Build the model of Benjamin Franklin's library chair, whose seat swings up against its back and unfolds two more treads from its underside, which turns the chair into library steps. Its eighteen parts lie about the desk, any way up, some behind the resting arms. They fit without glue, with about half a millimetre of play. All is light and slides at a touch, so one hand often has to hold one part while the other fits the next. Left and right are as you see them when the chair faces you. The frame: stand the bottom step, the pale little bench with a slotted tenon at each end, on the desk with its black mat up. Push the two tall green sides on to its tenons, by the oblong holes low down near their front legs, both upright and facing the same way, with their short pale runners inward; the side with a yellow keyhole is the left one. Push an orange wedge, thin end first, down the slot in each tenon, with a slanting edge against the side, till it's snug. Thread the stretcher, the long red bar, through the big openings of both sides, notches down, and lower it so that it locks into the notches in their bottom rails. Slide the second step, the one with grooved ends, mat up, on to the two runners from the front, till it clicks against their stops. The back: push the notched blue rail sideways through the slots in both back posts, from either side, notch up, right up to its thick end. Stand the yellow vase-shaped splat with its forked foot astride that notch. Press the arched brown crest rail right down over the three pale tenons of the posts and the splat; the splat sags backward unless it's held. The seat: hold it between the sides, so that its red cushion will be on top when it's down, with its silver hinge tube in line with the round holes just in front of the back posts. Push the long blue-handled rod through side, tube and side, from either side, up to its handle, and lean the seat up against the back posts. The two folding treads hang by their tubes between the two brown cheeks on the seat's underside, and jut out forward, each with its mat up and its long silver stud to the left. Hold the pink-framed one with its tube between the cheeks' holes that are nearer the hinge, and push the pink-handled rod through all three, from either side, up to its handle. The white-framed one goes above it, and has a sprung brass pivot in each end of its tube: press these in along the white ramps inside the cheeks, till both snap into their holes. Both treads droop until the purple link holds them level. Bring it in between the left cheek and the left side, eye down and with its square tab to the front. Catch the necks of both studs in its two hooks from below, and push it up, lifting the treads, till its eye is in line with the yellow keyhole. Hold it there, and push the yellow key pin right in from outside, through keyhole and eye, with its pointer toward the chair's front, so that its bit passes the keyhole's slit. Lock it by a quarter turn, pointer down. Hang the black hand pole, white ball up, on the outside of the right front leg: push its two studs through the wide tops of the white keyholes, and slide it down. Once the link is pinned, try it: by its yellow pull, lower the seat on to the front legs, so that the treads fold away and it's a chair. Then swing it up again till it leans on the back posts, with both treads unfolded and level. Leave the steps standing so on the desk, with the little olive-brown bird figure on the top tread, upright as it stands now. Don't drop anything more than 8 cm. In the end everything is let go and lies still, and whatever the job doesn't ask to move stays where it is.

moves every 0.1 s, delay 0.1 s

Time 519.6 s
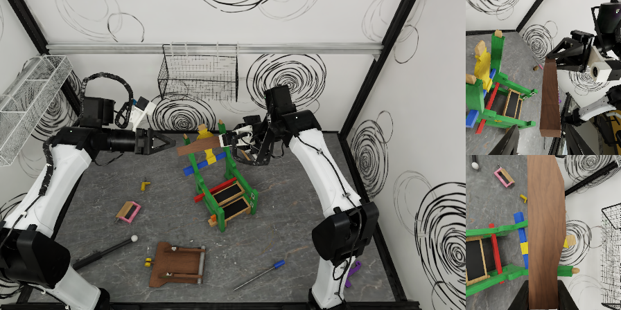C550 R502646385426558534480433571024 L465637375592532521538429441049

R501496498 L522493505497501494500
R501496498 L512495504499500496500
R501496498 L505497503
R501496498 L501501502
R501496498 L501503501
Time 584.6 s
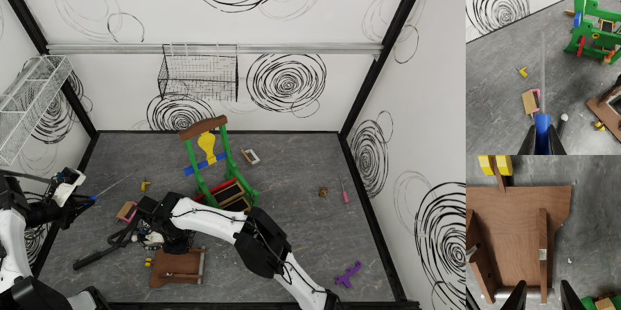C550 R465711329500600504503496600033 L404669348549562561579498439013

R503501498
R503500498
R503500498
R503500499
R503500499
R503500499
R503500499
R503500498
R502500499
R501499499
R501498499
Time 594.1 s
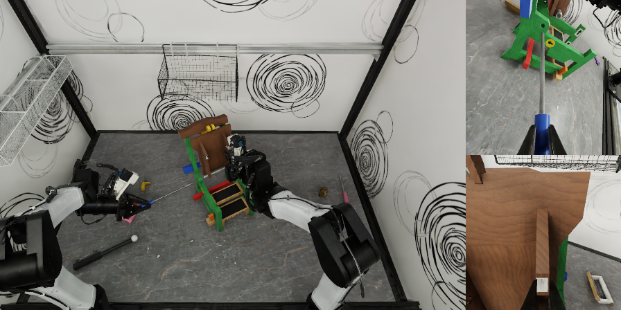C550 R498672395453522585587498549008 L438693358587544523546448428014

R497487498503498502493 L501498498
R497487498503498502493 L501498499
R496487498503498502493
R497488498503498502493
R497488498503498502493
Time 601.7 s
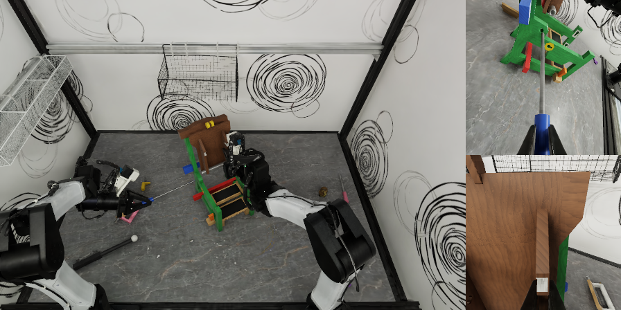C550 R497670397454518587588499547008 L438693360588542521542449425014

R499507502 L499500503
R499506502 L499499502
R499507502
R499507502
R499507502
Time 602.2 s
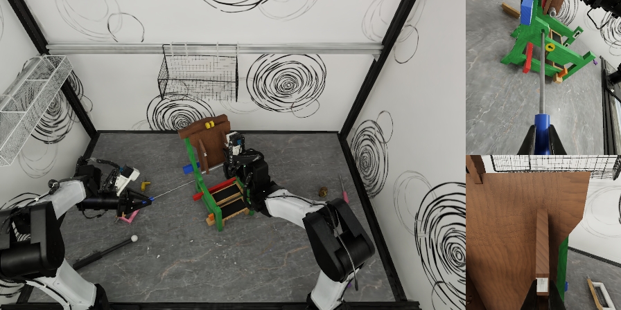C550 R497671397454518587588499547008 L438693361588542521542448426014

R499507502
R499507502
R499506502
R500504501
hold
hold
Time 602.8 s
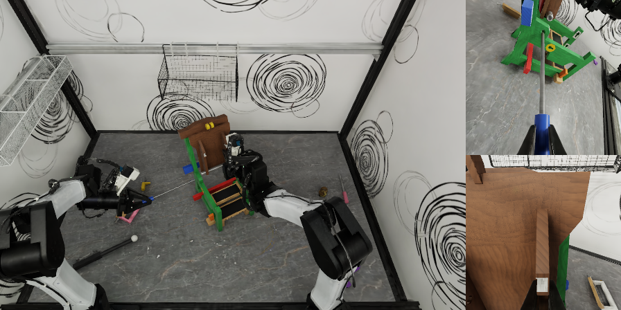C550 R496672398455518587589499546008 L438693361588542521542448425014

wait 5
R499501500 L501500501
L502501501
R498501500 L502501501
R498501500 L503502501
R498502500 L503502500
R499502501 L502502500
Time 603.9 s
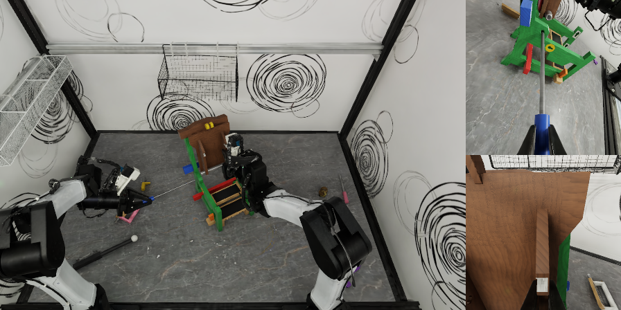C550 R496672398455518587589499546008 L439693361588542520542449425014

R500502501 L501502499
R500502501 L501502499
R500502501 L501502499
R500503500 L501502499
R500504500 L501502498
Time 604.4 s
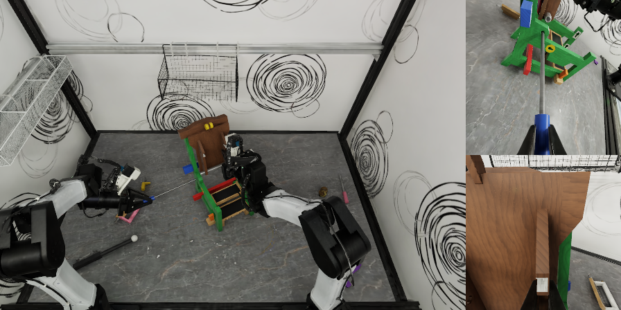C550 R496673398455518587589499546008 L439693362588542521542449425014

R500504500 L501502498
R500506500 L501502498
R500506500 L501502498
R500507499 L501502498
R501507499 L500502498
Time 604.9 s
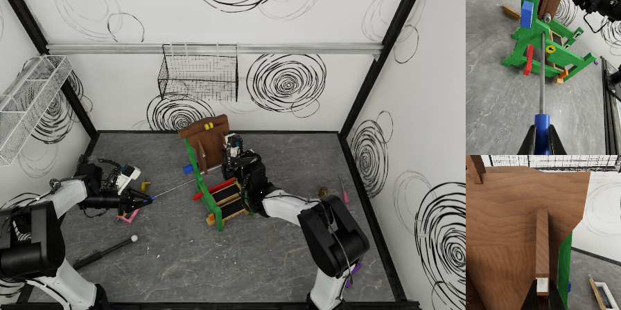C550 R496673398455517588589499546008 L439693362588542521542449425014

R501506499 L500502497
R501507498 L500501498
R501507498 L500501498
R501508498
R501508498
R501508498
R501508498
R501508498
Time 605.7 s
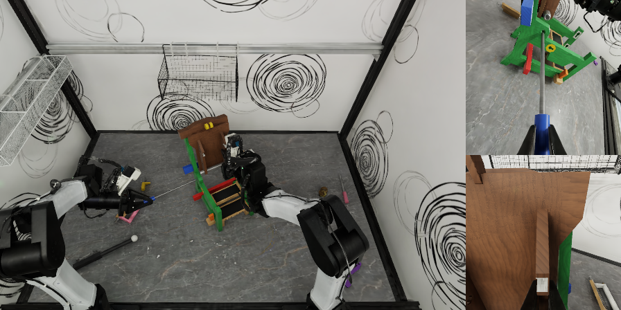C550 R495673398455516588589499546008 L439693361588542520542448426014

R501508498
R501508498
R501506499
R501504499
R500504499
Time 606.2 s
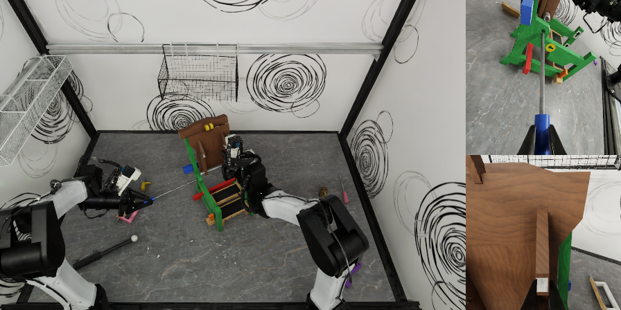C550 R496674398455517588589499546008 L439693361588542520542448426014

R500504499
R500504499
R501504499
R501504499
R500504499
R500504499
R500504499
R500504499
R500504499
R500504499
R500504499
R500504499
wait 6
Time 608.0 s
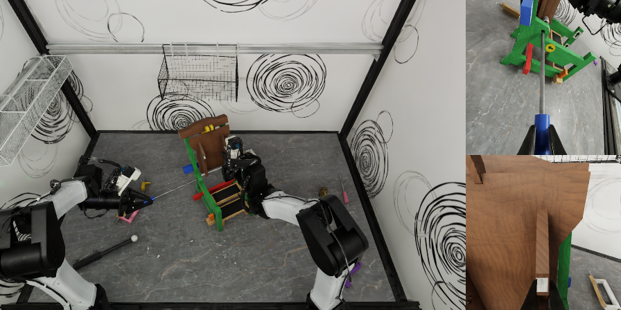C550 R496675398455518588589499546008 L439693361588542520542448426014

R500498501
R500497501
R500497501
R500497501 L501500501
R500498501
R500498501 L502500502
R500499501 L502500503
R500500501 L503500503
L502500503
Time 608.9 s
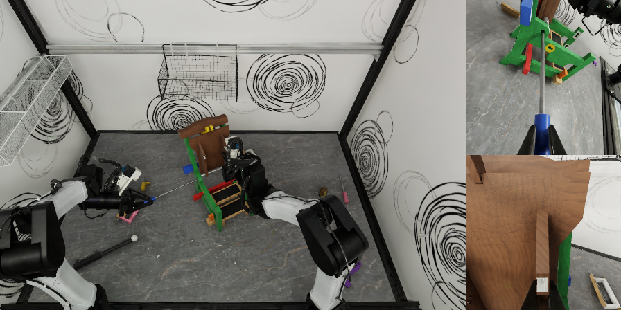C550 R496676398455519587589499546008 L440693361588542520542447426014

R500501501 L502500504
R500502501 L502500504
L502500504
R500502501 L502500504
L502500504
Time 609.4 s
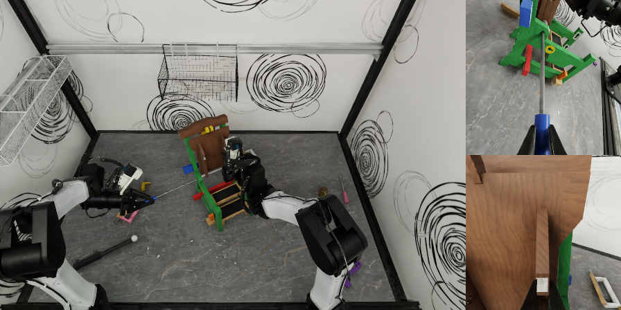C550 R496677398455520587589499546008 L441693362589542520542447426014

R500501500 L502500504
L503501504
R500499500 L503501504
R500499501 L502501503
R500499501 L502500503
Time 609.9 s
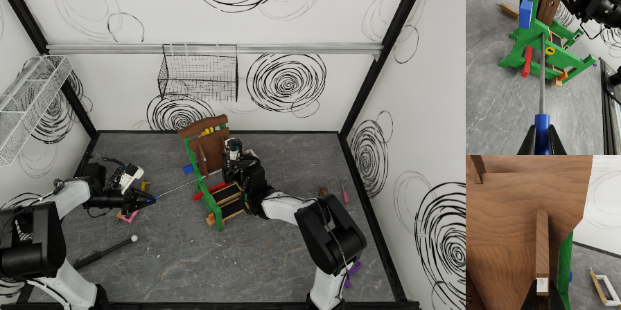C550 R496678398455520587589499546008 L442693362589542520542447426014

L501500503
R500498500 L501500503
R500496500 L500500502
R500496501 L500500502
R500496501 L500500502
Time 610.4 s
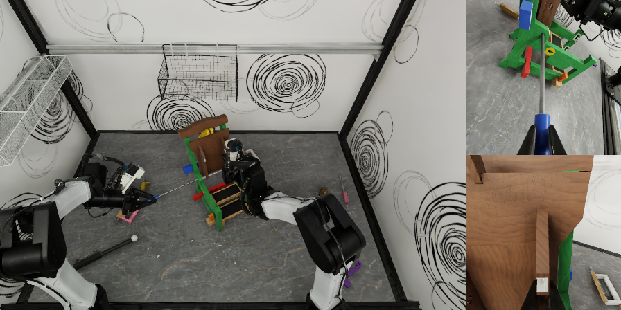C550 R496679398455520587589499546008 L442693362589542520542447426014

R500496501 L500500502
R500496501 L500500502
R500496501 L500500502
R500497501 L500500502
R500497500 L500500502
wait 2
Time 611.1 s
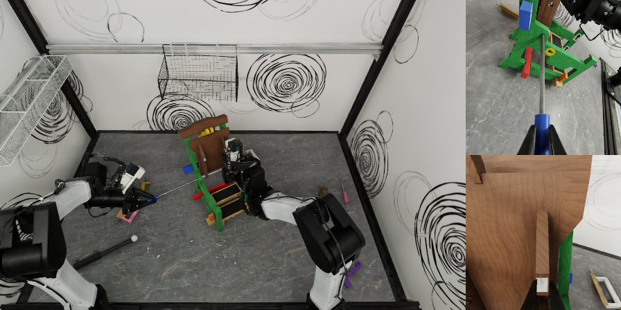C550 R496678398455518588589499546008 L442693363589542520542447426014

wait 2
L500500502
L501500503
L502500503
L502500503
L502500503
L502500503
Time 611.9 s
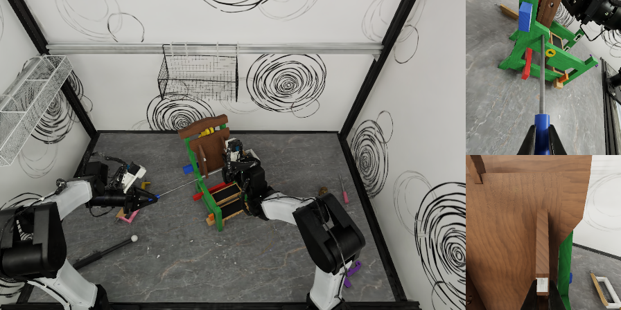C550 R496678398455518588589499546008 L443693363588542520542448426014

L502500503
L502501503
L502501503
L502500503
L502500502
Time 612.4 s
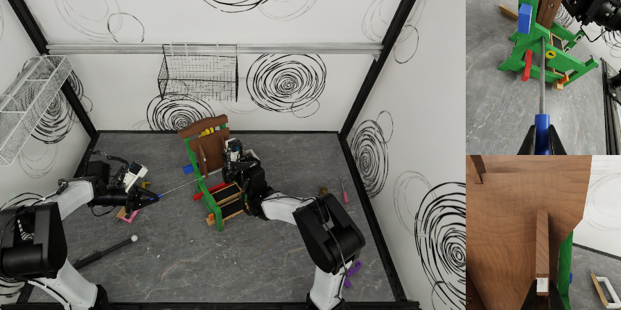C550 R496678398455518588589499546008 L444693364588542520542448426014

L501500502
L502500503
L502500503
L503501504
L503501504
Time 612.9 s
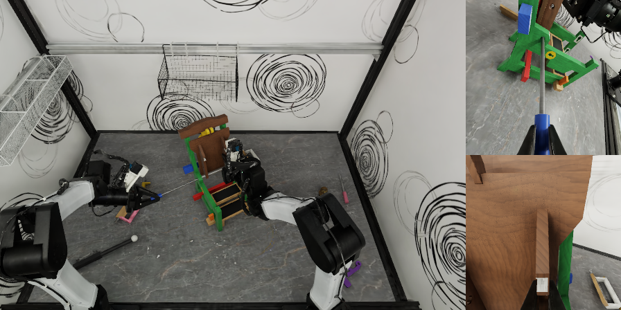C550 R496678398455518588589499546008 L445693364588542520542447426014

L503501503
L502501503
L503501502501500500490
L503501502
L502501502
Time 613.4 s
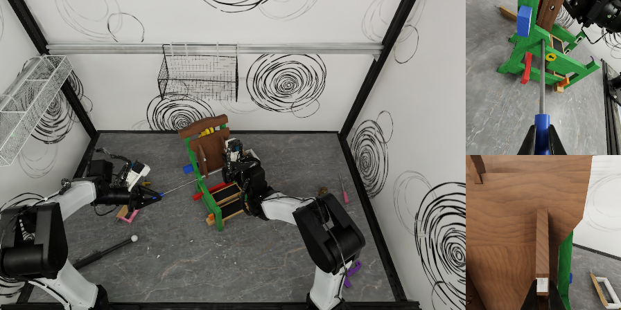C550 R496678398455518588589499546008 L446693365588542520542448426014

hold
hold
hold
L501500502
L503500504
L504500505
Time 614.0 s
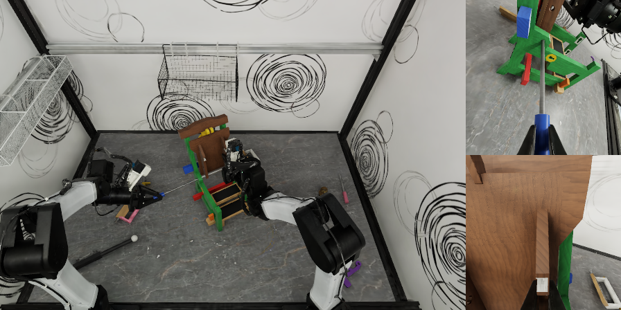C550 R496678398455518588589499546008 L446693365588542520542448426014

L505500505
L505500505
L505500505
L506500505
L506500506
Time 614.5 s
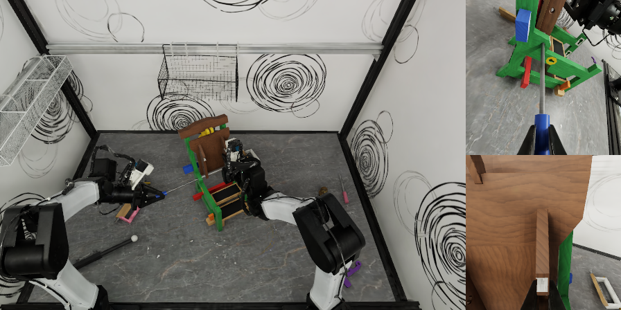C550 R496678398455518588589499546008 L448693366588542521542448425014

L506501506
L505501506
L505501506
L506501506
L506501506
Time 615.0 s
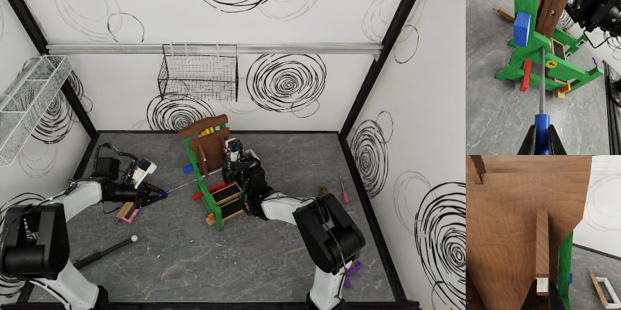C550 R496678398455518588589499546008 L450693367588543521543448426014

L506501506
L506501506
L506501507
L507502507
L500500500500500500490
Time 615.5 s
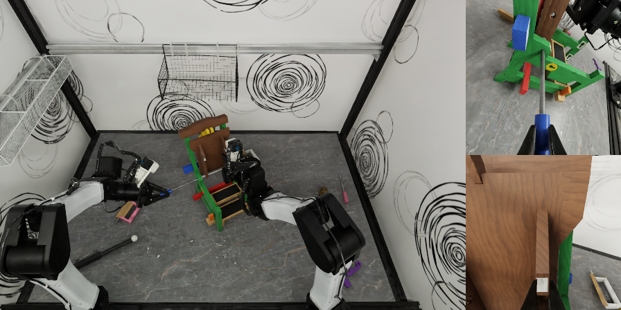C550 R496678398455518588589499546008 L452693368588543521543448426014

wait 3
L498501499
L498502499
L498503499
L499503498
L499503498500501500514
L499503498500501500514
L499503498499501500513
L499503498
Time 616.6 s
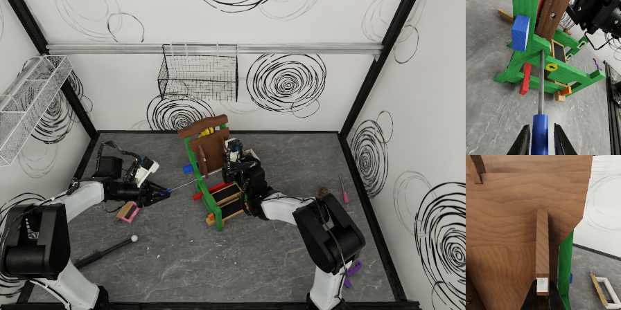C550 R496678398455518588589499546008 L452693368588543521543449426026

L499503498
L499502498
L497502498500498498500
L495501497501496496500
L491500496503494494500
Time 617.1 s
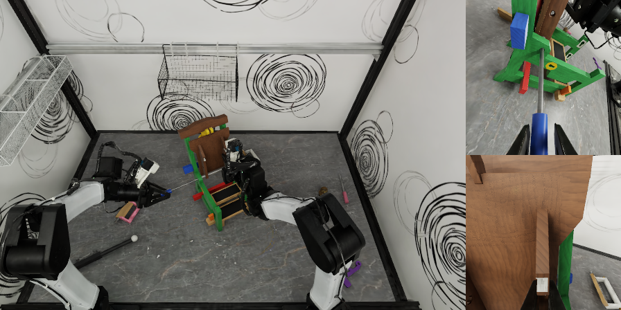C550 R496678398455518588589499546008 L452694367588543521543448426027

L489495499505492493500
L488491501507491492500
L488490502508490491500
L488490503508491491500
L489490504508491492500
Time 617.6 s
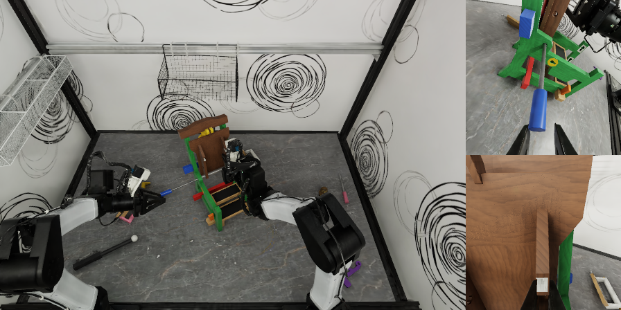C550 R496678398455518588589499546008 L448695364588536531547447429027

L492490506507493493500
L492490505507493494500
L491489505507493494500
L492491505506495495500
L493491505506496496500
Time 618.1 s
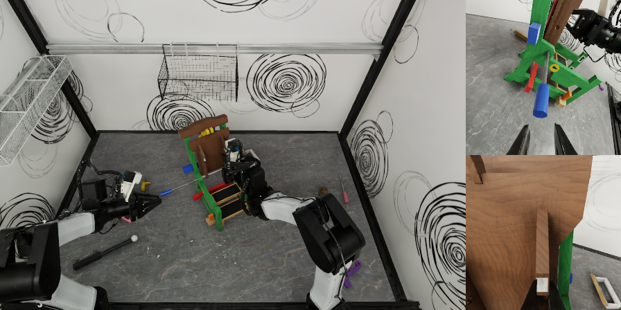C550 R496678398455518588589499546008 L445694363587527541549447431027

L494492505506496496500
L495495503504497497479
L496495503503497498479
L497494504503498499490
L497496503
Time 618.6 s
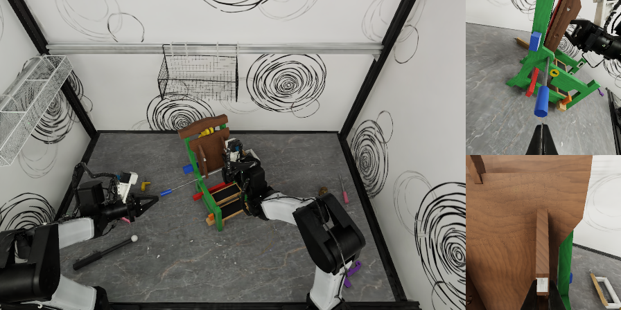C550 R496678398455518588589499546008 L444692364587522545549447431003

L497497503
L497498503
L497498502
L497498502
L497498502
L497498502
L497498502
L498499502
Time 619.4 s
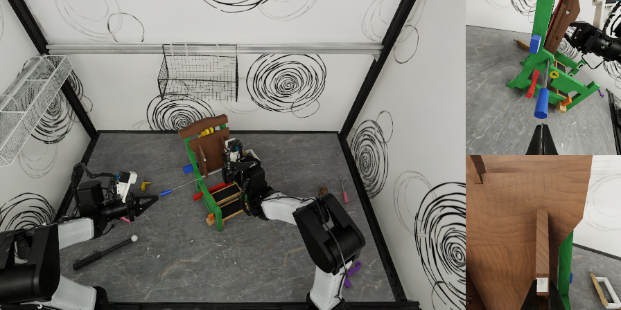C550 R496678398455518588589499546008 L443692364586522545549448431003

hold
hold
hold
L501500503
L502501504501499501500
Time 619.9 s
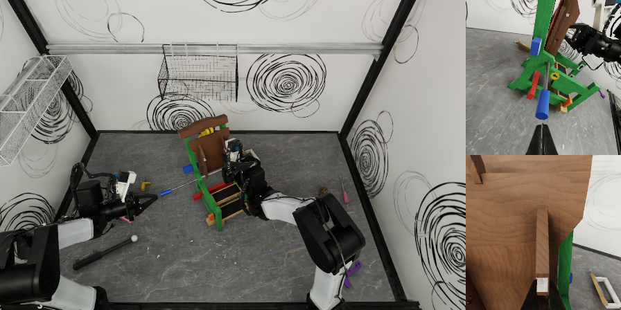C550 R496678398455518588589499546008 L443691364586521546550448430003

L504502505
L506503506
L506506506
L506508507
L505510507497498501500
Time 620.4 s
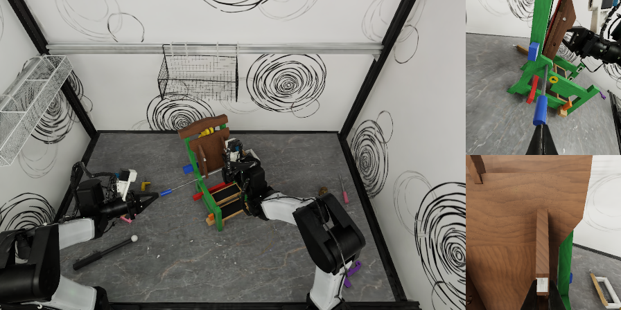C550 R496678398455518588589499546008 L444690365586519546549450429003

L505511507497498500500
L506509507497498501500
L506509507498498501500
L506507507498498501500
L506508508498498501500
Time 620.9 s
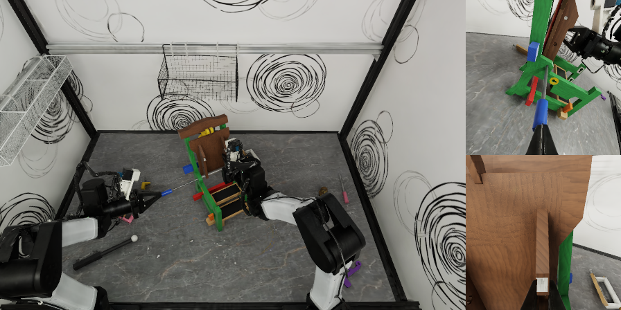C550 R496678398455518588589499546008 L446690367587519546549449429003

L507508508497498501500
L500500500500500500500
L500500500
hold
hold
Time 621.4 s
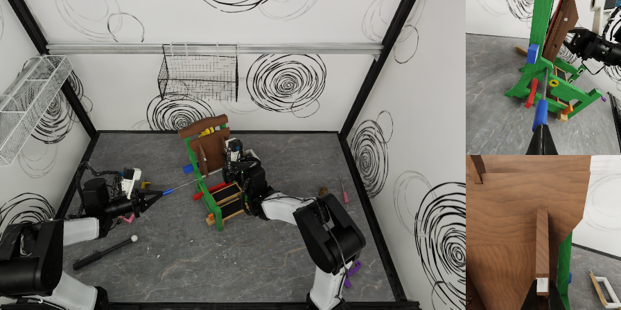C550 R496678398455518588589499545008 L447690367587519546549449429003

L501501499
L500502498
L499503498
L498503498
L498504498499500501500
L498505499
L499506499
L498507499498500502500
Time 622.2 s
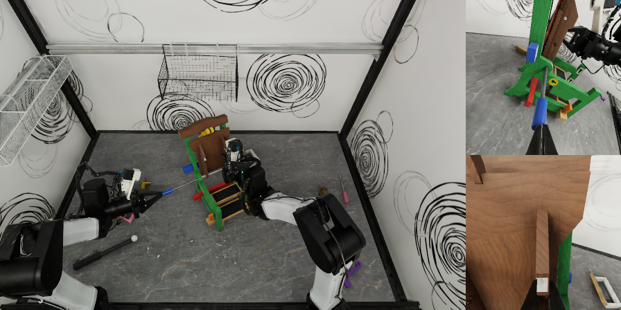C550 R496678398455518588589499545008 L447690367587519546549449429003

L498508499
L498508499498499502500
L499506500
L499505501
L499505501
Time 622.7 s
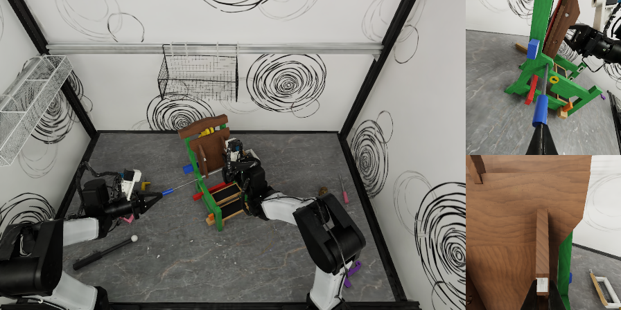C550 R496678398455518588589499546008 L447691366587520546549449429003

L499505501
L499505501
L499505501
L499505501
L499505501
L499505501
L499505501
L499504501
L499503501
L499503501
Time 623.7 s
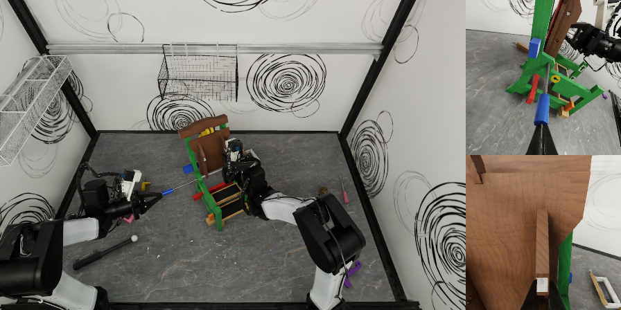C550 R496678398455518588589499546008 L446692366586521546550449430003

L499502501
L500502501
L500502501
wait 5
L502501502
L503501502
L503500503
